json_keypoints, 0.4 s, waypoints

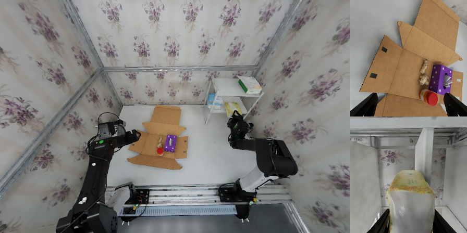R 463 -384 185, 96 -29 -1, 0 2 -100, 55. L 287 308 185, 62 -27 -74, 12 -90 43, 90. Camera -56 59 788, 64 -1 -77, -2 -100 1
{"right": {"points": [347.8, -349.0, 186.2, 462.7, -384.9, 222.6, 462.4, -383.6, 147.5]}, "left": {"points": [212.8, 340.0, 273.3, 294.1, 258.9, 208.3, 280.5, 357.1, 161.3]}}

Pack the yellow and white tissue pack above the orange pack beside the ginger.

{"right": {"points": [277.4, -343.8, 199.9, 392.2, -379.3, 228.2, 392.2, -378.3, 170.7]}, "left": {"points": [238.0, 328.8, 255.9, 324.1, 230.6, 237.0, 320.0, 304.4, 155.4]}}
